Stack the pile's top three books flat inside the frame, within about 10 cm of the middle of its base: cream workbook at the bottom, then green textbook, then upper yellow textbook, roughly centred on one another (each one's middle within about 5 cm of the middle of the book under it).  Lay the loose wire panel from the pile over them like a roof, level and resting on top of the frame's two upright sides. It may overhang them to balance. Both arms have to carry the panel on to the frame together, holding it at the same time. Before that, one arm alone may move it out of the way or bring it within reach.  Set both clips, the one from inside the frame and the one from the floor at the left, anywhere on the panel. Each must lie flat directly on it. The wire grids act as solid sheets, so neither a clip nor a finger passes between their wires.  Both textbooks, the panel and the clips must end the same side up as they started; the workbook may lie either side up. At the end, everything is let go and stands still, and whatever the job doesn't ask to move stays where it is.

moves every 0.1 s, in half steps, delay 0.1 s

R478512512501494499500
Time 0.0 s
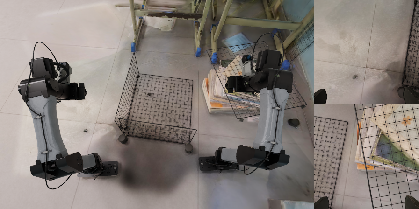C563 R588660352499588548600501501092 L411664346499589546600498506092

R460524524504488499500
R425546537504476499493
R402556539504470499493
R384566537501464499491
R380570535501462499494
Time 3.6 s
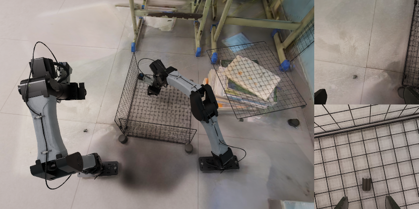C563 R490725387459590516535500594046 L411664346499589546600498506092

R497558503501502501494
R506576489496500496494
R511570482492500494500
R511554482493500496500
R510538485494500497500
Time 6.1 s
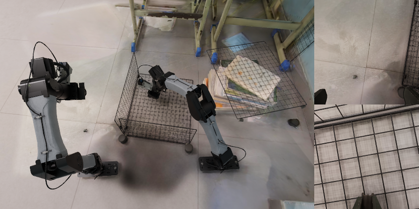C563 R490735383460591510534505594013 L411664346499589546600498506092

R606356532513530502490
R635344536515538505490
R649350531513540505490
R652362520508540503490
R650376514507538502490
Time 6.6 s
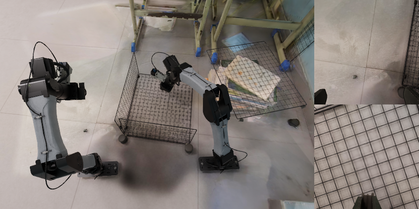C563 R511714386464591518549503587013 L411664346499589546600498506092

R650380511507538502490
R652386511508538500490
R655388511510538502490
R658390514513538502490
R659388516515538502490
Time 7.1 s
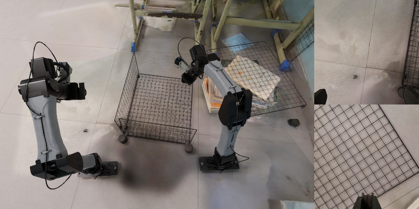C563 R540698386470593523569505572013 L411664346499589546600498506092

R661390517517536501490
R661396514518536499490
R662408513518536499490
R664416509516536499490
R654422504516534499490
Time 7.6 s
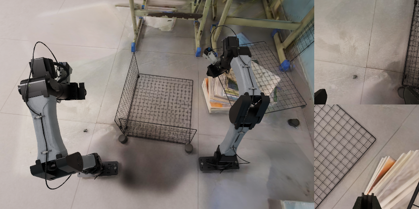C563 R573687389478593531586504551013 L411664346499589546600498506092

R643434507514532498490
R617460508510526499490
R597480511507520499490
R566500512507514499490
R545510513510508499490
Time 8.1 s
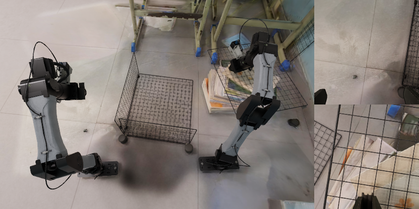C563 R598679391486591540595501532013 L411664346499589546600498506092

R524520505507504499490
R510534485
R508514482
R509498481
R509498483
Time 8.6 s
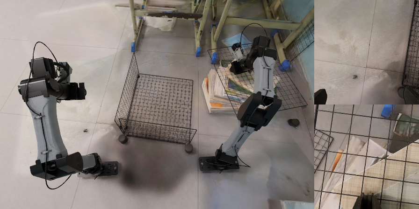C563 R601685394487589543595499531013 L411664346499589546600498506092

R509498483
R509498483
R509498483
R509498486
R509498489
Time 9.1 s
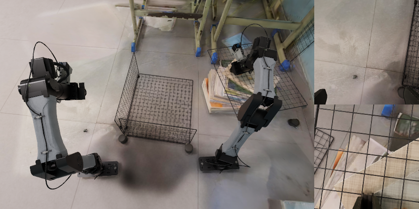C563 R601685393487589543595499531013 L411664346499589546600498506092

R509498492
R509498492
R507498493
R507498493
R504498496
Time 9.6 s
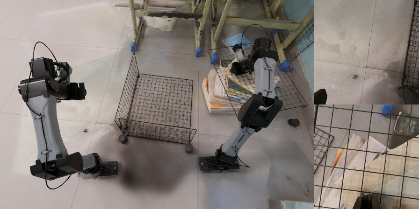C563 R602685392486589543595500531013 L411664346499589546600498506092

R504498499
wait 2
R499496501497502500514
R496494501497502500508
R496486507499502499518
R491482514501500501511
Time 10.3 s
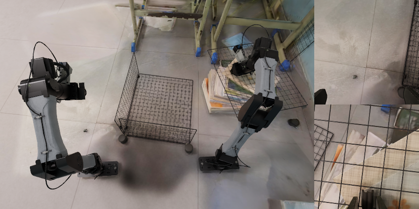C563 R602685390487591540595500530025 L411664346499589546600498506092

R495456513503502506517
R498434513505502509511
R540432496515518522507
R580440480523534536500
R604454447528546548500
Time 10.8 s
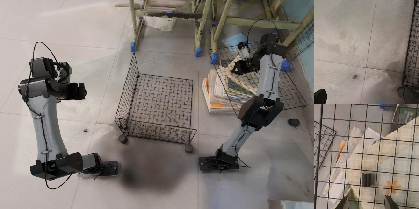C563 R607677386486591539597505524045 L411664346499589546600498506092

R599452424532548552500
R578444408539548554500
R567440402543548553500
R553442396546548553505
R546444394552548550505
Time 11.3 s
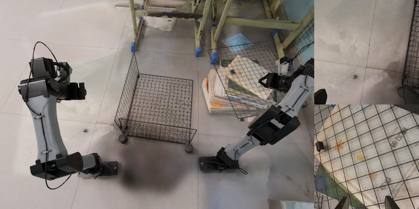C563 R631674364481579558593533485046 L411664346499589546600498506092

R531448398558548545500
R519448400561546539500
R510456408564544539500
R512462416565544538500
R518482428564544542506
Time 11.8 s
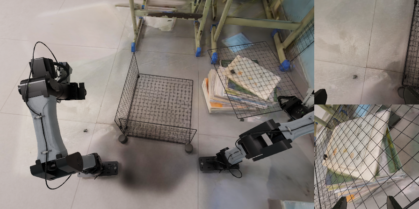C563 R641672338496554584571561465050 L411664346499589546600498506092

R525492439561544545506
R534512457560542553506
R539528472559540563500
R506540495561530583505
R477550508562520598500
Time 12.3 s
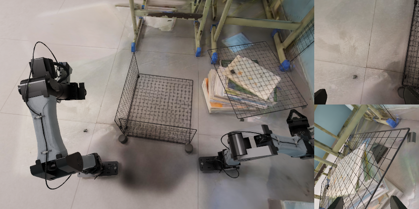C563 R653677325524522595553579468059 L411664346499589546600498506092

R437540515559508598505
R410532518556498598500
R407534518545490592500
R419530515534486580500
R451514515521488555500
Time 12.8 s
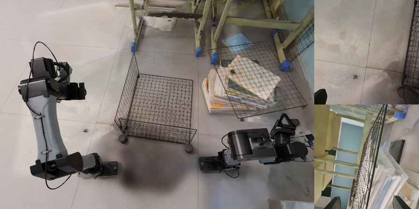C563 R643685325529501596517598494064 L411664346499589546600498506092

R474504513510488534500
R487496512505490517500
R490492512503490506500
R490490512503490500500
R490490512501490499500
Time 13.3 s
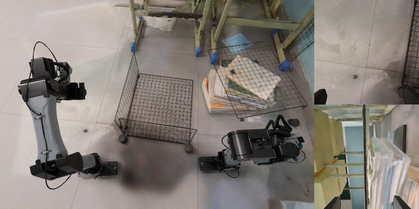C563 R639687326527500596497600501064 L411664346499589546600498506092

R493494510501492499500
R497496506
R500498503
hold
R501496501
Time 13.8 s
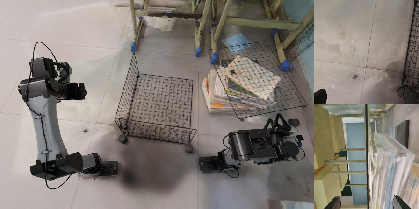C563 R638686327524499597497600502064 L411664346499589546600498506092

R503496500
R503496500
R503496500
R503496500
R503496500
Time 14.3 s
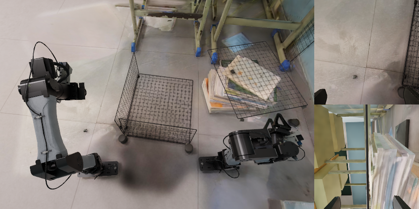C563 R638686327523499597498600502064 L411664346499589546600498506092

hold
hold
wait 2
R501502524500504500495
R501504545499506501495
R502502555499508499493
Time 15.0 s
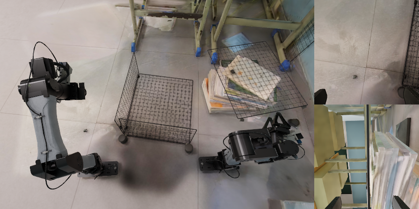C563 R637686330521499598496600501061 L411664346499589546600498506092

R505492550499512493500
R507488529500512492482
R507488510502508493483
R510490499502508493474
R506492497500506494482
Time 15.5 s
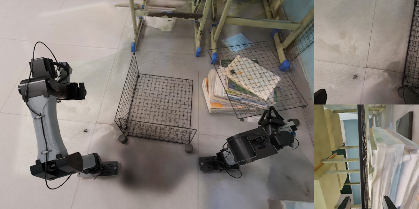C563 R636687338521500598496600501035 L411664346499589546600498506092

R506494497500504497470
R504494499500504497478
R504494499500504497495
R503498497
R503492497
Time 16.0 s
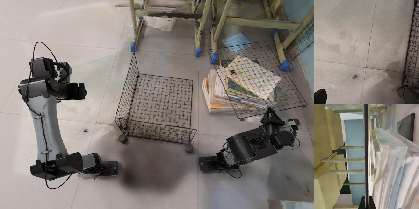C563 R636686338521500598498600501003 L411664346499589546600498506092

R503484497500504503500
R504468499498504504498
R504452499
R504442499
R504436499504502493498
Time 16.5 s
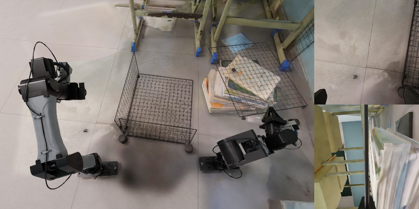C563 R636683338522503597492600498003 L411664346499589546600498506092

R506434500506500486498
R503438500506500483498
R500454500505498490498
R500466500504498493498
R500472500504498493498
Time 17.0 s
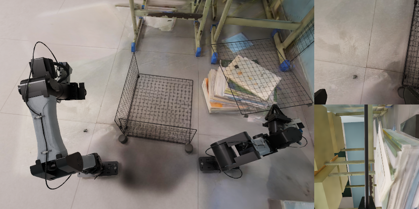C563 R636677338523502597495600499003 L411664346499589546600498506092

R500474500504498493498
R500474500504498493498
R500474500503498494498
R500478500
R500484500
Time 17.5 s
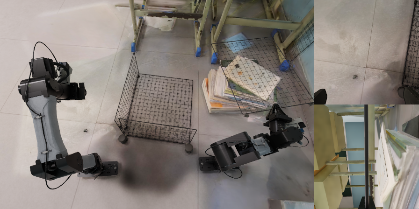C563 R637675338523500597497600500003 L411664346499589546600498506092

R499492499
hold
hold
hold
hold
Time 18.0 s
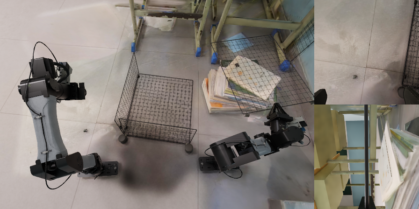C563 R636673338522500597498600501003 L411664346499589546600498506092

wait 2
R473502503499494501498 L531502510506494486500
R446500507498488504498 L560506518514488474500
R409494511499480501498 L608510522522480453495
R381500516497472503498 L641508519526472437495
R369508515496470504498 L658510514528466427494
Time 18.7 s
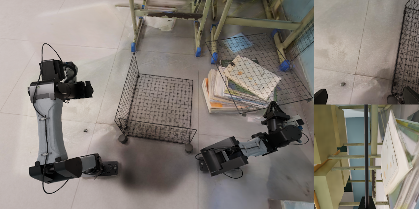C563 R628670339517500598497600500003 L422666351507584553599487509089

R372512515494472503498 L659514513524462423500
R379510514497474500498 L657520507518462420494
R383508516497476497498 L650524508516460420500
R403510514496484498498 L641526508513458420494
R420510514496488498498 L634526509511456421500
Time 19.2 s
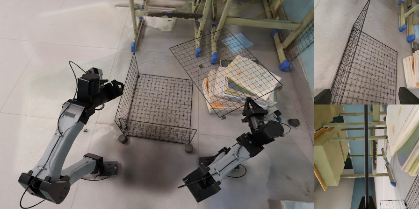C563 R598666342493501600497600499003 L459666357535558573580441509080

R449502512499496496498 L628524512511456424494
R467496512502500496498 L623522514510456425495
R490494510502504496498 L620524520508456430495
R501490507503504494498 L617522520508458432500
R510494505502506496498 L614510520509458437495
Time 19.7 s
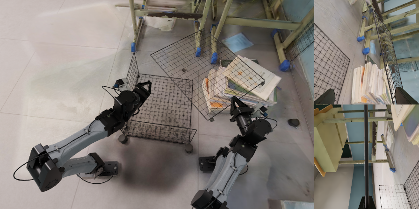C563 R585666343483501598498600498003 L494665359545524586537407506072

R507496504 L611502520511460441500
R506498503 L600492522510464452495
R504498504 L591472525511470457500
R504498504 L574472530508478473492
R504498504 L570482534505486485494
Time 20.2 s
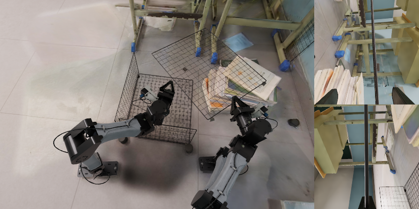C563 R585665343484501599498600499003 L519667364535504594505400502064

R504498504 L558486530502494493493
R503498503 L556486525502498496495
L536484513
L521486505
L513488499
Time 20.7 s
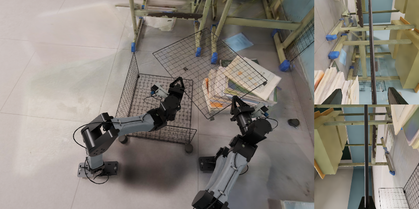C563 R586665343485501599499600498003 L528667369531502595502400501056

L511488500
L510488499
L510490499
L509492497
L506496497
L504498499
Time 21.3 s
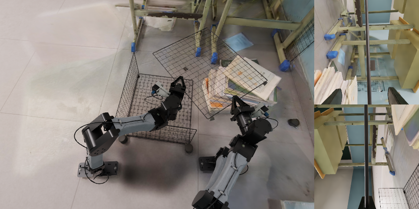C563 R586665343485501599500600499003 L529665369531501595501400501056

hold
hold
hold
hold
L500500500500500500482
L500500500500500500482
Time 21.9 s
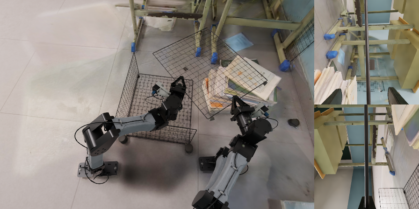C563 R586665343485501599500600499003 L530665369531501595501400501051

L500500500500500500473
L500500500500500500481
L500500500500500500472
L500500500500500500480
L500502500500500500495
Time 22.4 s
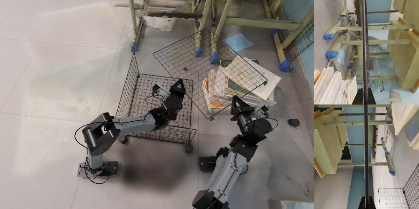C563 R586665343485501599500600499003 L530665369531501595500400501004

L499506499
R499500499500498500518 L499506499
R500500500500500500518 L499506499
R500502500500500500532 L499504499
R500508500499500501520
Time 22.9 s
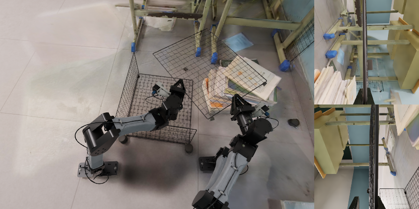C563 R586664343485500599500600500025 L530665370531501595500400501003

R500510500499500501509
R501512501 L499496499
R501512501 L499496499
R501512501 L497496500
R502514493497496503511 L499496499
R502516485494494503511 L499496499
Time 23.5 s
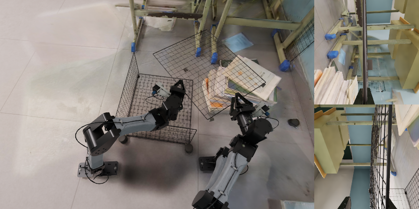C563 R585664343485499599500600501042 L530666369531502595501400501003

R507516463494490503524 L472490499502504496498
R513516447494488503519 L443486504503508494498
R527518459489498502516 L402476504503514492498
R535520479483508502507 L368462511504516493498
R545520507469522502506 L348460516503514492498
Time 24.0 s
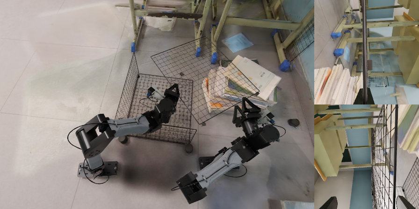C563 R591667336487504599495600495074 L521671368536505593506400503003

R564522525456538500500 L354452507505518487498
R582526538445552502505 L363448499505524485498
R598532543439562505500 L370456495503528486498
R605538542435568506505 L374462494502532487498
R606540538432570509500 L379466490502534487498
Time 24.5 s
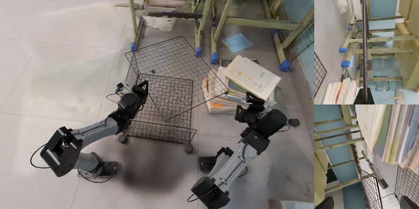C563 R598670343501535594483592466082 L486670372538507592506400505003

R605540533430570510500 L383464486505536487498
R601536532432568509500 L386462483506538486498
R594534530435564509506 L389462480508538488498
R587530529436562508506 L389464478507540490498
R577524530445554505505 L392468475507540493498
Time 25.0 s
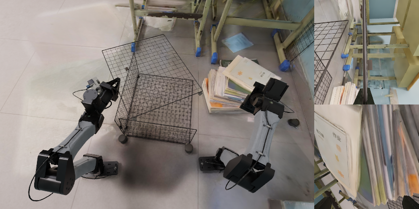C563 R613679353520576561456563436088 L452668374545505589502400504003

R568526529453548503500 L392470475507542496498
R553532525473534498500 L392474481506542497498
R539536524489522494500 L390472488503540497498
R521528508493510496500 L399462488506536497498
R506528495490504498500 L407462488507532499498
